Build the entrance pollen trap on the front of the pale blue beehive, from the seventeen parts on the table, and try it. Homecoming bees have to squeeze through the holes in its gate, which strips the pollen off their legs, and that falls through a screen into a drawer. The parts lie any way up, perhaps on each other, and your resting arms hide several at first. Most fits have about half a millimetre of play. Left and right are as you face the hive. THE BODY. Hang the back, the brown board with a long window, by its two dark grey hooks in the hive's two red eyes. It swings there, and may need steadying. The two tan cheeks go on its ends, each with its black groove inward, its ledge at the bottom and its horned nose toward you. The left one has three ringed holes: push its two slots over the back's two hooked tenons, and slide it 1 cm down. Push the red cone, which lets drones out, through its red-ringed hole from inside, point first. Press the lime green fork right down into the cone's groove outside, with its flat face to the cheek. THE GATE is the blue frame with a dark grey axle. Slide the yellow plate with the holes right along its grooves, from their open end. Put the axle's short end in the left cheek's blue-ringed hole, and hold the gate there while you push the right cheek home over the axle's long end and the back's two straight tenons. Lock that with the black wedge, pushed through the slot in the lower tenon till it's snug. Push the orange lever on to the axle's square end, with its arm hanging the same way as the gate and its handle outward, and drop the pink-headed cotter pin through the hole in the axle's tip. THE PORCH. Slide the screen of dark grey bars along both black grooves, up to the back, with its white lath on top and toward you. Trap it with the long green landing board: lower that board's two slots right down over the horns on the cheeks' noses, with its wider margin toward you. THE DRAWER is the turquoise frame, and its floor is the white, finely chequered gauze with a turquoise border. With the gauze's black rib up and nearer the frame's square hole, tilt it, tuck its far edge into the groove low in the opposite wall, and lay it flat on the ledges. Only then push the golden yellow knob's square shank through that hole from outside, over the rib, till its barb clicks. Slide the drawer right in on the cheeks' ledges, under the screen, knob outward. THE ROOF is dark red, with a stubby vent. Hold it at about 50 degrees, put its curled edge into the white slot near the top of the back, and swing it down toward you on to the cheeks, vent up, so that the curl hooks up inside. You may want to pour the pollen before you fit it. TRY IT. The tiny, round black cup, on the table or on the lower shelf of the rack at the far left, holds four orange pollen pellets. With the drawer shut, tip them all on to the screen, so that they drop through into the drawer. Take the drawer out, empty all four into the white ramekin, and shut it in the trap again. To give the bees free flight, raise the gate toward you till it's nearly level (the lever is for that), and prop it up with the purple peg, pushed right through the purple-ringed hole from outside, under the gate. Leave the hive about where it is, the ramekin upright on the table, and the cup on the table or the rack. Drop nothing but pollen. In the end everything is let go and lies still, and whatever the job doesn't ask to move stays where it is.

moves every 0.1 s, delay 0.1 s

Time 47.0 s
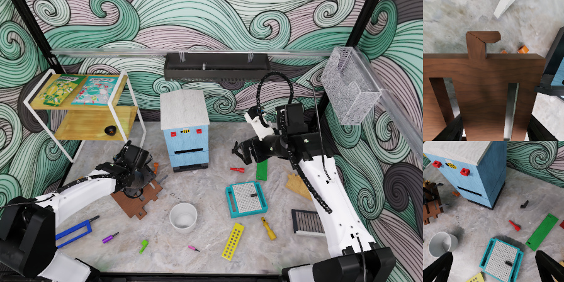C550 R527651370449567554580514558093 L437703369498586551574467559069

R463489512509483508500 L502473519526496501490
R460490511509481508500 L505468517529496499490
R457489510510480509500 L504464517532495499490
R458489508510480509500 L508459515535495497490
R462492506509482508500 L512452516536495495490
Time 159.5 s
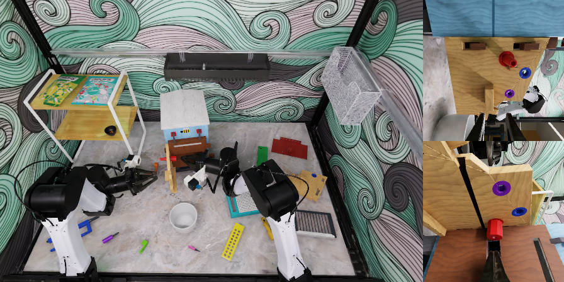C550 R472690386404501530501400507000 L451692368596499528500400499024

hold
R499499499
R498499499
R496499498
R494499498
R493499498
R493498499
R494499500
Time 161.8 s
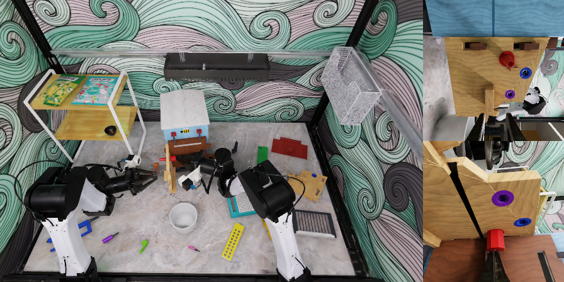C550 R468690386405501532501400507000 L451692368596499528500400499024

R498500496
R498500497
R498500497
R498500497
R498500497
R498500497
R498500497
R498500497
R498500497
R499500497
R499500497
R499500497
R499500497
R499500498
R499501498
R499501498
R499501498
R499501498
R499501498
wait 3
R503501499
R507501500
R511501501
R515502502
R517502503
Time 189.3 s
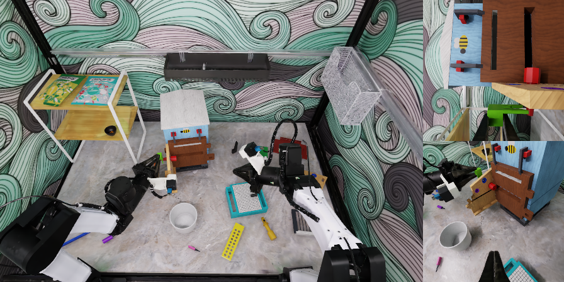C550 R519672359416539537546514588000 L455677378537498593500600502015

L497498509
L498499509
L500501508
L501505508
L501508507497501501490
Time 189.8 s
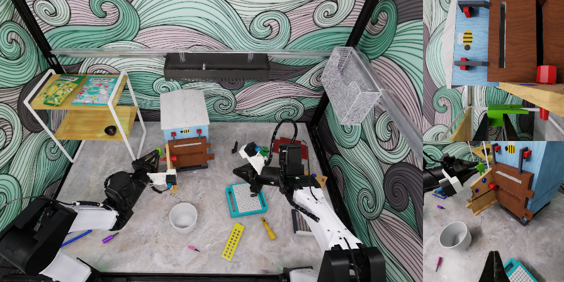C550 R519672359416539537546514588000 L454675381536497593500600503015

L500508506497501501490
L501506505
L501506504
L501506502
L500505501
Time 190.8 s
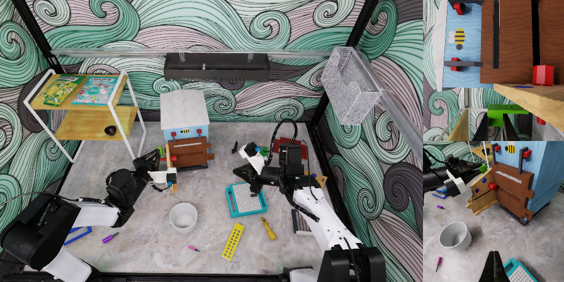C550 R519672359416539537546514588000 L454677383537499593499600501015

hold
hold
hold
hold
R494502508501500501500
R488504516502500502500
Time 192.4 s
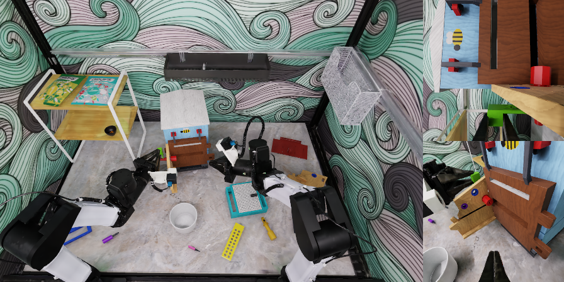C550 R496685376409527533538518591000 L454677383537500593499600500015

R468494525510503511500
R469494525510503512500
R471495523509503511500
R477492519509504511500
R480489517510504510500
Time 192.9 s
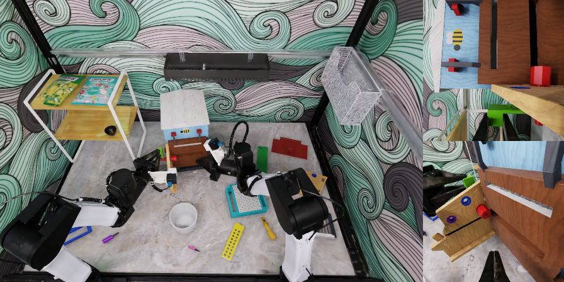C550 R485689382407517534536517591000 L454677383537500593499600500015

R483490513509504509500
R484492511507504509500
R486492510506504508500
R487494509506503508500
R488493507506503508500
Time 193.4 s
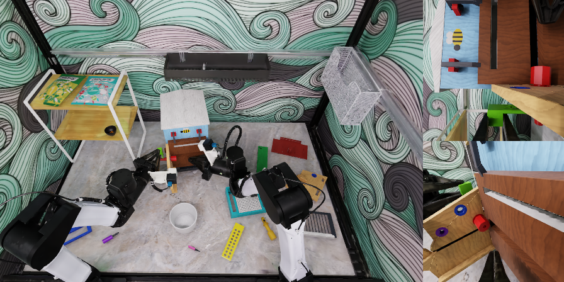C550 R478691384406508535535516592000 L454677383537500593499600500015

R488494506505503507500
R491493505505503506500
R492491505504503505500
R492490505504503504500
R491491504503503503500
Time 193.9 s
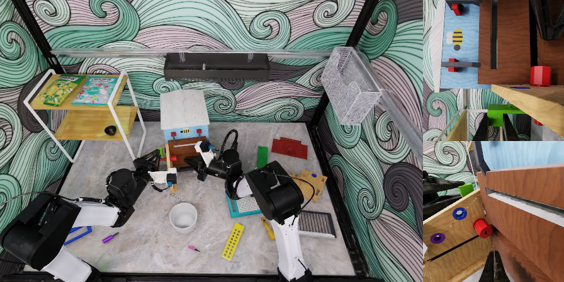C550 R475691385406503535535515593000 L454677383537500593499600500015

R493494504503503502500
R493496503502504502500
R494497504502504502500
R495497504502504502500
R497496505502503502500
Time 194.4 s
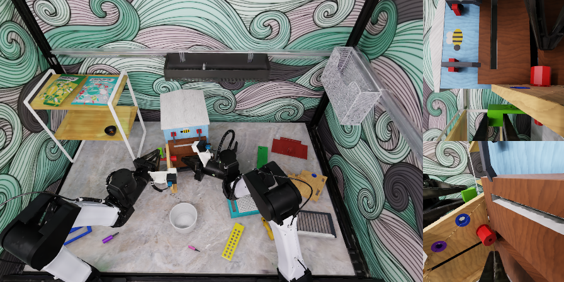C550 R472691384406503535535515593000 L454677383537500593499600500015

R499495506502503502500
R499495506502503502500
R499496505502503502500
R500497505502503502500
R500497504501503502500
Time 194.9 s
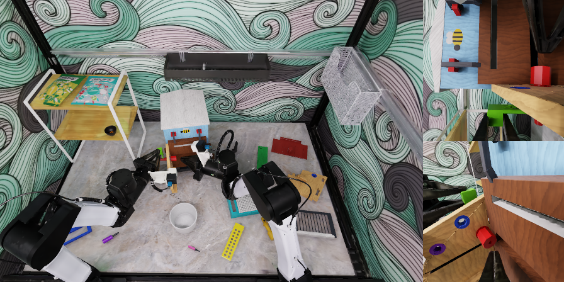C550 R472690385407502536536514592000 L454677383537500593499600500015

R499497502
R499497501
R499498500
hold
hold
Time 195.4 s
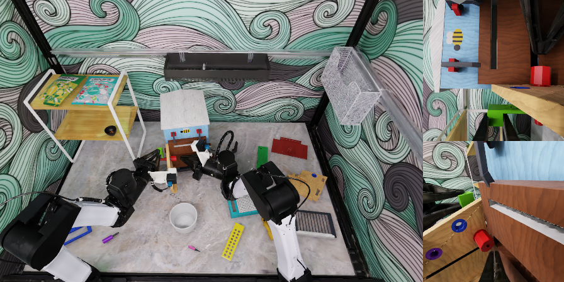C550 R472689385407500538537514592000 L454677383537500593499600500015

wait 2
R499500499
R498501499
R496501499
R494501498
R493501499
R493501499
R494502500
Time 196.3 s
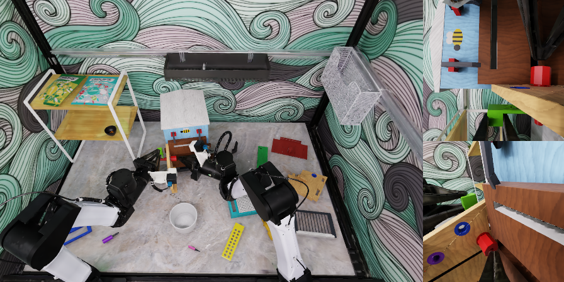C550 R469689385407499537537514592000 L454677383537500593499600500015

R495502500
R496503500
R497504500
R498504500
R499504500
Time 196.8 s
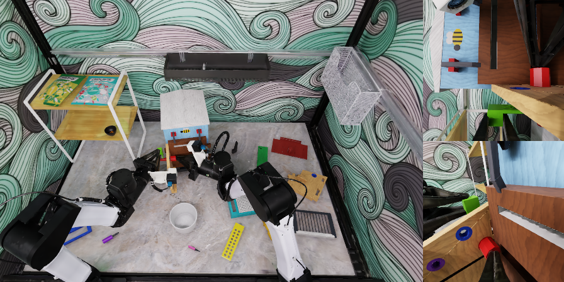C550 R468689385407499538537513592000 L454677383537500593499600500015

R499504499
R499504499
R499504499
R499504499
R499504499
R499504499
R499503499
R499502499
hold
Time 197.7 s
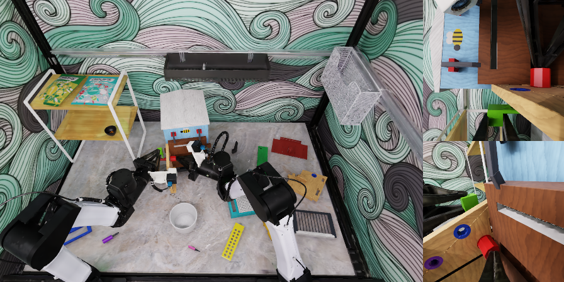C550 R468690385408500538538514592000 L454677383537500593499600500015

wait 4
L501501500
L502501500
L504502500500501499490
L505503501500502499490
L507504501
L509506501500503499490
L509507501
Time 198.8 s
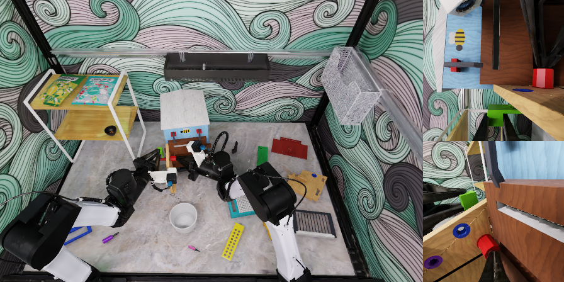C550 R468690385408500538538514591000 L455677383537499593500600501015

L508506501
L506504501
L505504501
L505505502
L504505502
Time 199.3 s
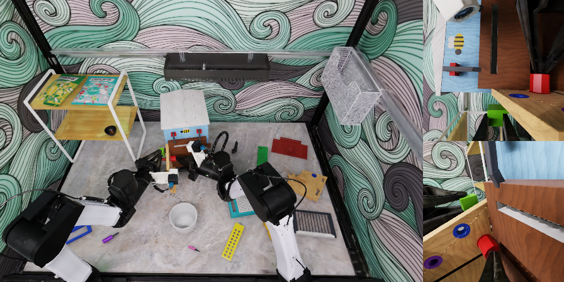C550 R468690385408500538538514591000 L456678383538499592500600501015

L504504502
L503499501
L503497501
L502497501
L501497501
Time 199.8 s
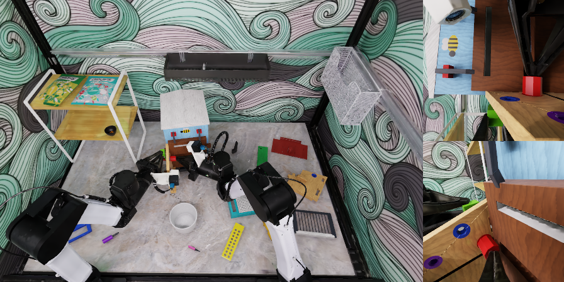C550 R468690385408500538538514591000 L456679383539500592500600500015

L501498501
hold
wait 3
L500501500
L501502500
L502502500
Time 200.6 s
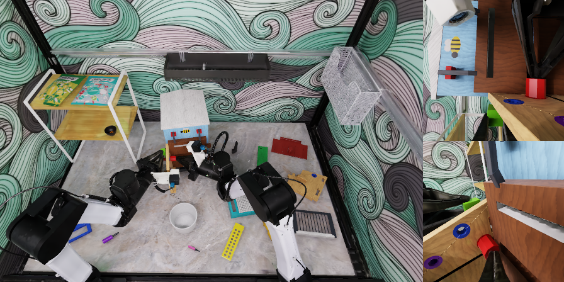C550 R468690385408500538538514591000 L457679383539499592501600501015

L503502500
L502502500
L501503500
L501503500
L501503499
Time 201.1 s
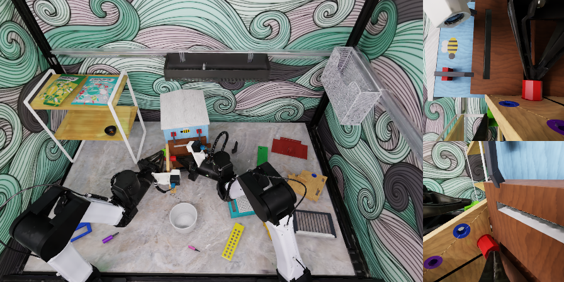C550 R468690385408500538538514591000 L457680384539499592501600501015

L501503499
L501504499
L501504499
L501503498
L501503498
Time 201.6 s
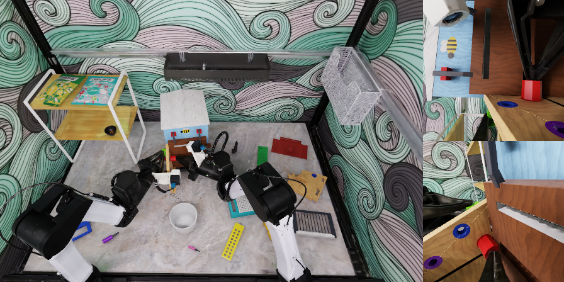C550 R468690385408500538538514591000 L457680384539498592501600501015

L501503498
L501503498
L501503498
L501503498
L501503498
L501503498
L501503498
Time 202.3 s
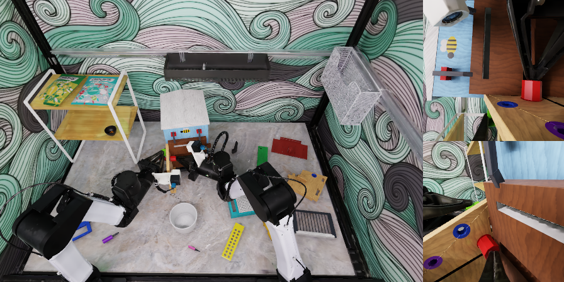C550 R468690385408500538538514591000 L457680384538498592501600501015

L501503498
L501503498
L501503499
L500502499
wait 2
L500501500
L500501500
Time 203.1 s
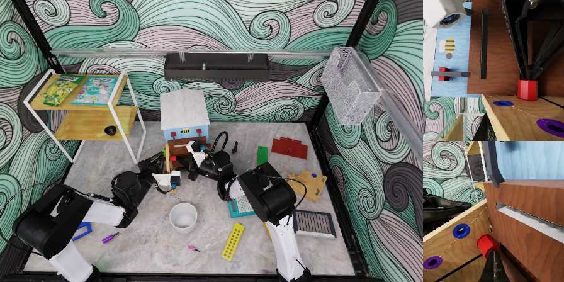C550 R468690385408500538538514591000 L457681383539499592501600501015

L500502500
L500503500
L500504501
L500504501
L500504501
L501505501
L501507501
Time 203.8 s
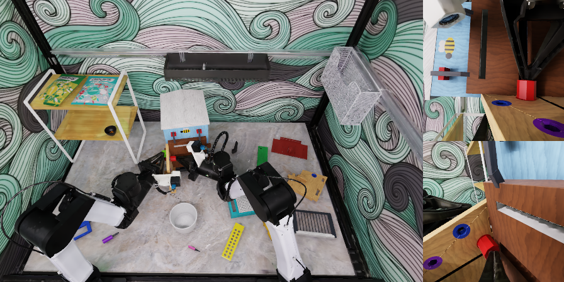C550 R468690385408500538538514591000 L457681383539498592501600502015

L501509501
L501511501
L501512500
L501513500
L501515501497501501490
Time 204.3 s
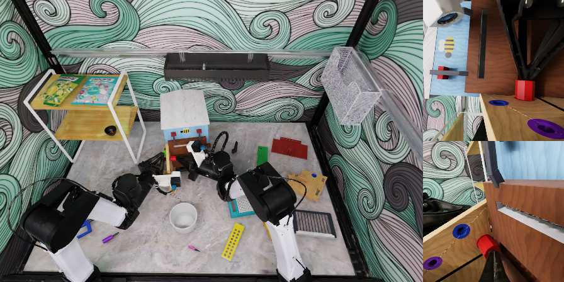C550 R468690385408500538538514591000 L457682383538495592502600504015

L501515501497501502490
L501514501496501502490
L501514501495501502490
L501514501495501503490
L501514501495501503490
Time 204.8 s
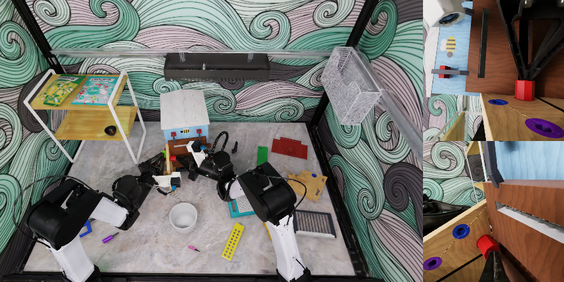C550 R468690385408500538538514591000 L457682383538494592503600505015

L501514501495501503490
L501514501495501503490
L501514501495501502490
L501514501495500502490
L501513501495500502490
L501513501495500502490
L501513501495500502490
L501513501495500502490
L501513501495500502490
L501513501495500502490
L501513501495500502490
L501513501495500502490
L501512501495500502490
L501512501495500503490
L502510501494500503490
L502509501494500503490
L502508502493500504490
L502506502494500504490
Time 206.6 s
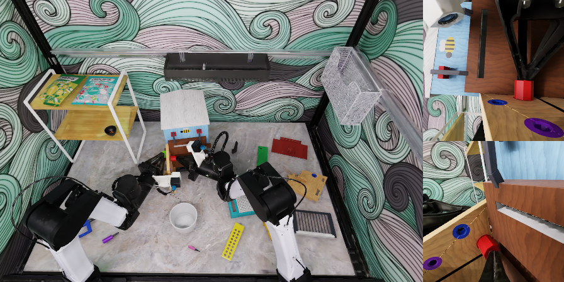C550 R468690385408500538538514591000 L457682383539496592502600504015

L502505502494500503490
L502503502494500503490
L502498501496500502490
L501493501
L501494501501500500490
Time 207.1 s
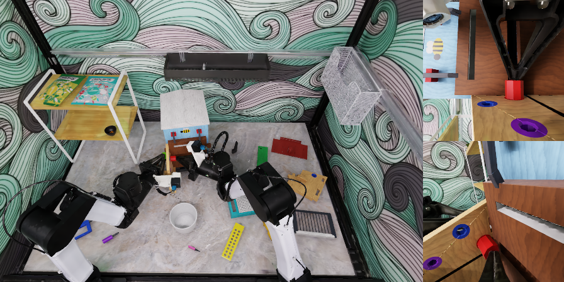C550 R468690385408500539538514591000 L457684383539503592499600497015

L501494500503500499490
L501495500503500499490
L501496500503500499490
L501497500
L501498501501500500490
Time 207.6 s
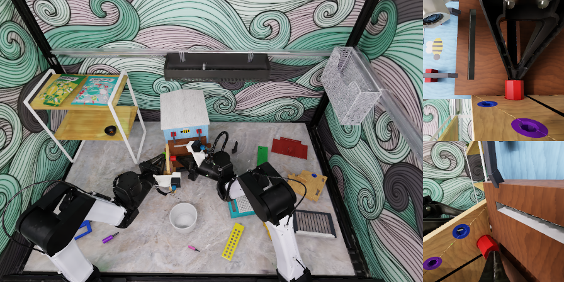C550 R468690385408500539538514591000 L457684384539503592499600498015

L501499500
L501500500502500499490
L500501500503500499490
L500501500504500498490
hold
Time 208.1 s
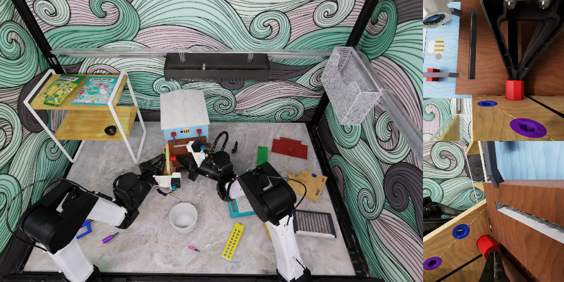C550 R468690385408500539538514591000 L457684383539500592501600500015

hold
hold
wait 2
L500502500
L500504500
L500503500
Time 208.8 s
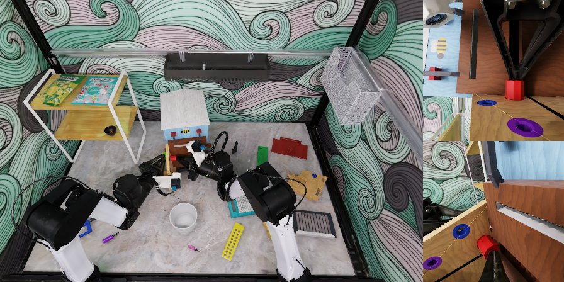C550 R468690385408500539538514591000 L457684383539498592501600502015

L500503500
L500503501
L501503501
L501503501
L500503501
L500503501
L501503500
L500504500
L500503501
L500503501
L501503501
L500503501
L500503501
L501503501
L501503501
L500504501
L500501500
L499498500
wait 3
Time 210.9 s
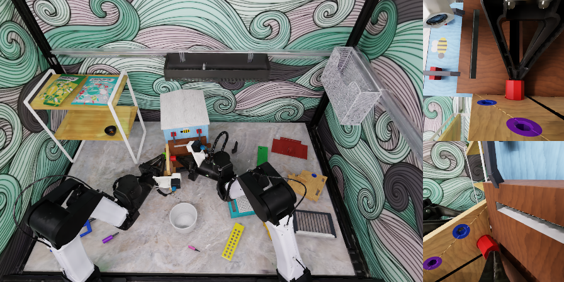C550 R468690385408500539538514591000 L457684383539498592501600502015

hold
hold
L499499500499499501514
L499499500500499501507
L499499500500499500505
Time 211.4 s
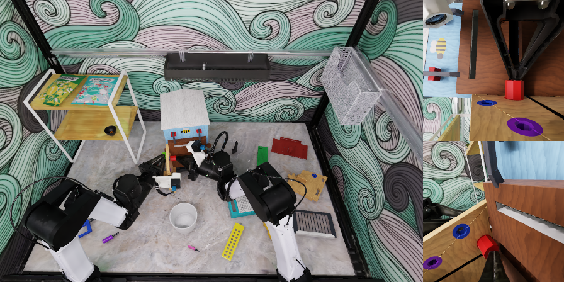C550 R468690385408500538538514591000 L457684383540499592501600500024

hold
L499498501
L499498501
L499498501
L499498501
L499498501
L499498501
L499498501
L499498501
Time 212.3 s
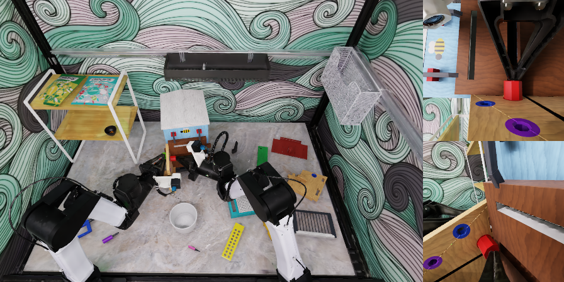C550 R468690385408500538538514591000 L457685383539500592500600500021

L499498501
L499498500
L499498500
L499498500
L499498500
L499498500
L499498500
L499498500
L498498497
L496498493
L494499486
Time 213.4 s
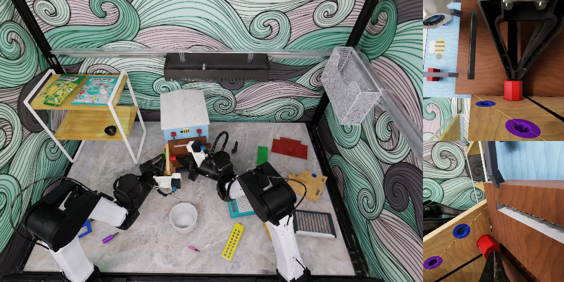C550 R468690385408500538538514591000 L457685383539499592501600500021

L492499482
L492499481
L492497484
L495495489
L496485492504500498500
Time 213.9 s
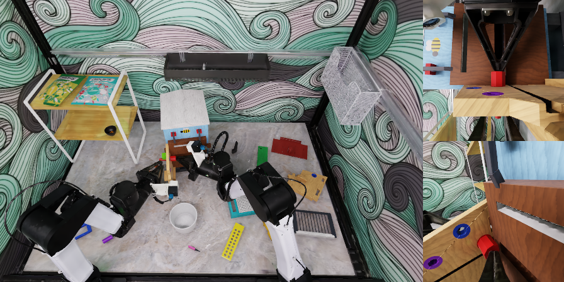C550 R468690385408500538538514591000 L455690377539506592498600495021

L497479492506500497500
L496480490506500497500
L495482490506500497500
L495482491506500497500
L497480493506500497500
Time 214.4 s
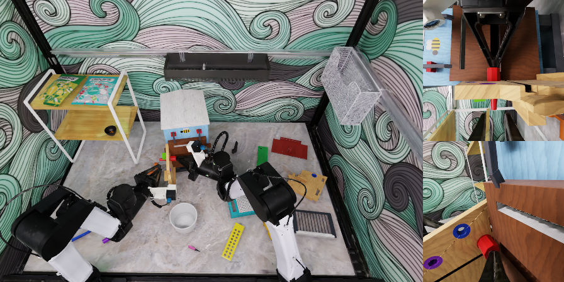C550 R468690385408500538538514591000 L454690374540507592497600494021

L498478496507500497500
L499478498507500497500
L499481498506500497500
L499482499506500497500
L499482499506500497500
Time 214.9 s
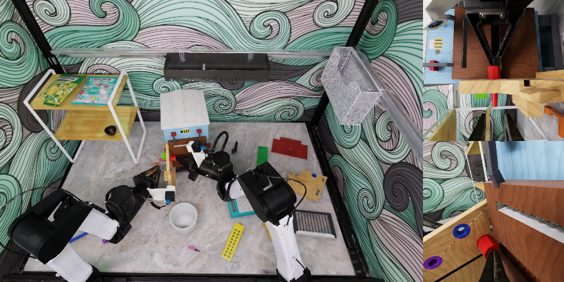C550 R468690385408500538538514591000 L453689373540505592498600495021

L499483499506500497500
L499486499505500498500
L499490499504500498500
L499494500
L499497500
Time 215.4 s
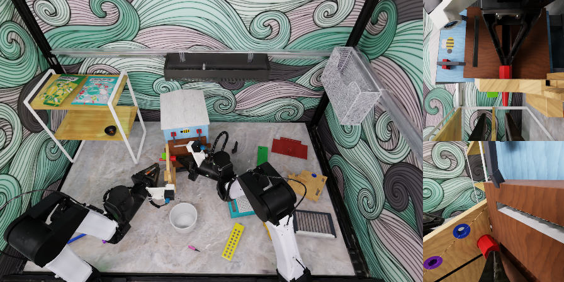C550 R468690385408500538538514591000 L453685373540500592500600500021

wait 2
L500502500
L500503500
L500502500
L500502500
L501502500
L501502500
L500502500
L500502501
R504500501 L500502501
R508500502
R512500502 L500502501
R515500503
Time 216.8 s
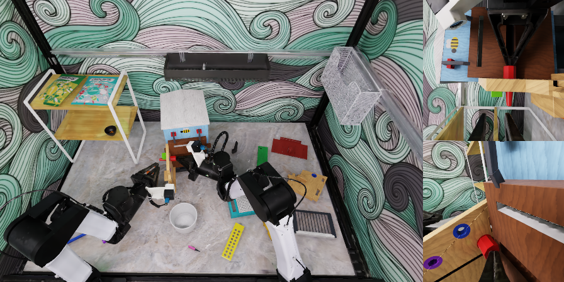C550 R468690384407500538537514592000 L453684373540499592501600501021

R517500503
R518499503
R518497505
R518495505
R518493505502501500500
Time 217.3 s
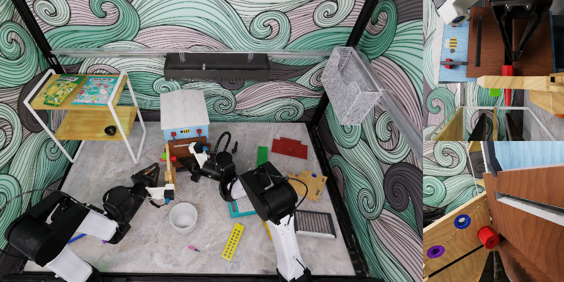C550 R470692384407502536536516592000 L453685373540499592501600500021

R517492505503501500500
R515491505503502501500
R512490504503502501500
R511490503503502501500
R510489504503502501500
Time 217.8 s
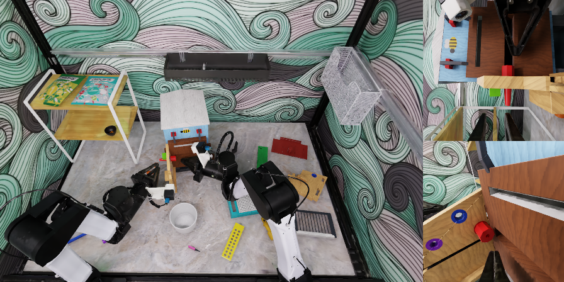C550 R472692384406502535535516592000 L453685373540499592501600500021

R510489504503502501500
R509489504503502501500
R506489502503502501500
R503491501503501501500
R501495500
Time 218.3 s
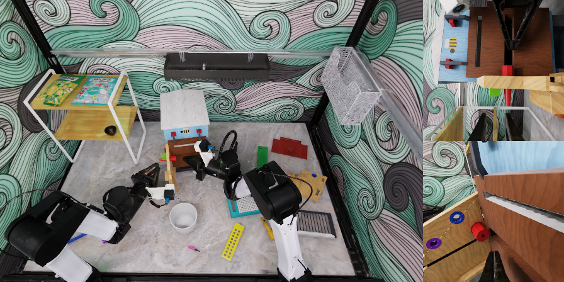C550 R474690385407501537537515592000 L453685373540499592501600500021

hold
hold
hold
hold
R501499500 L494500501498499499540
R503497499498501499500 L488500502496498497540
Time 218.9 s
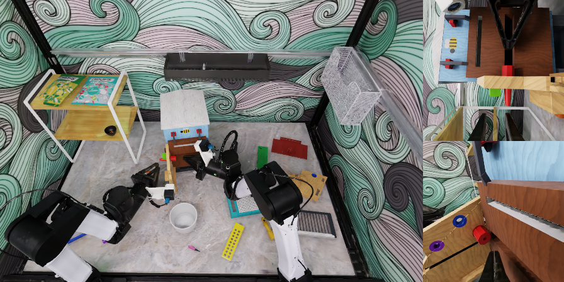C550 R474689385407500537537514592000 L453685373540500592500600500038

R507493499497501497500 L477500503492497494534
R510489498496502496500 L468497504490495490512
R512488497495502495500 L468503505487494486507
R513492496493503494500 L472512505483494484500
R516496493491503493500 L477521506481495483500
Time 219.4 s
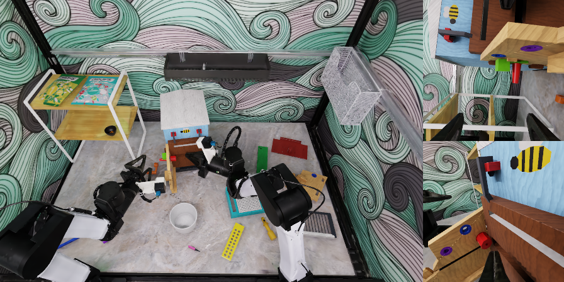C550 R478682384408502539539513591000 L442684376532506595511599490072

R518499492490504492500 L479520507482494482500
R523498487488504491500 L480516508484493481500
R527497483487505490500 L481514507484492481500
R530499477486505489500 L481512506486491482500
R532503473485506488500 L481511505487491483500
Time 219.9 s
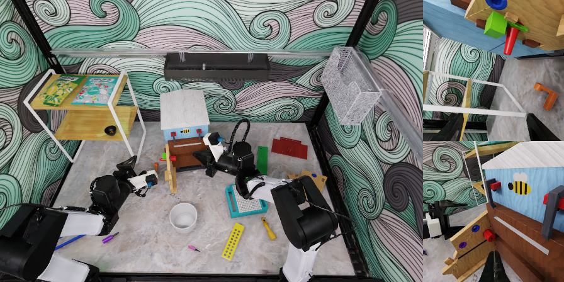C550 R488672376410512543544516588000 L433692379523521595533590472072

R526511477485505489500 L484508502490492486500
R528516477483506489500 L482508502490491485500
R530519476481506489500 L481507502490490484500
R527520480482506490500 L483504502492491486500
R529513480482506491500 L481505502491490485500
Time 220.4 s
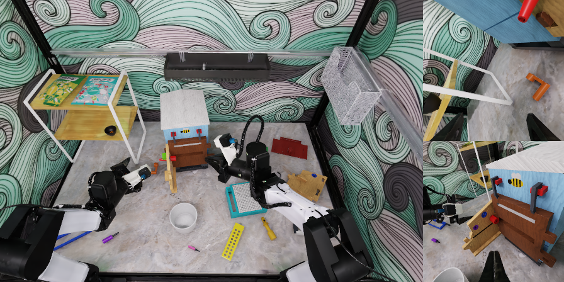C550 R498669368414524546551521584000 L427696381517530594549580465072

R532512479480507492500 L479507501490489484500
R526513484482506493500 L482504500492491487500
R526508480482507494500 L482505499492490486500
R526507476480507494500 L482506498492489484500
R523505481483506495500 L485504499493490486500
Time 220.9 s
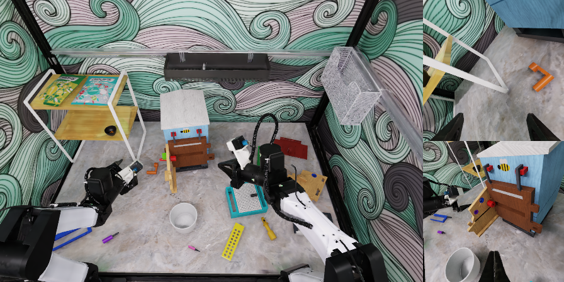C550 R509669360420536548559530575000 L420700381510539592565567465072

R520501482485506496500 L482504498493489485500
R516504482485505497500 L480505497492487484500
R512508487487504497500 L475506495491484482500
R507507492490503498500 L475507494490483481500
R503506497492501499500 L475507493490483480500
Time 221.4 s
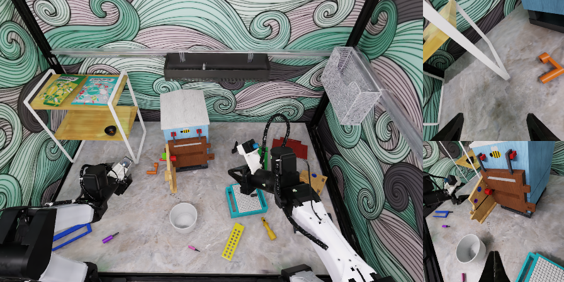C550 R515667354424543548564536568000 L411703381501549587583548472072

R501505500494501499500 L475508491490482480500
R501503501495501499500 L476509489490482480500
R500502501496501500500 L478508488490481481500
R500502502496501500500 L479508487491481481500
R500504502496501500500 L479507486492480481500
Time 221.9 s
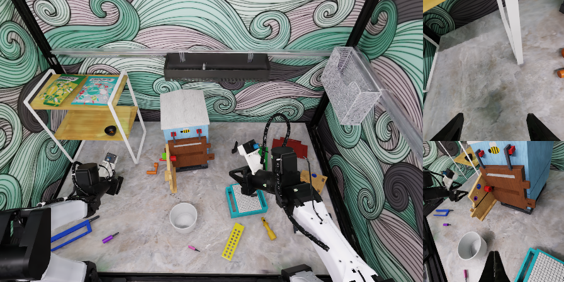C550 R516667354424545548564537567000 L402707378494559580595528487072

R500504501 L478507485492480482500
L478506484492479482500
L478505484492479482500
L479505482492479482500
L480505480492478483500
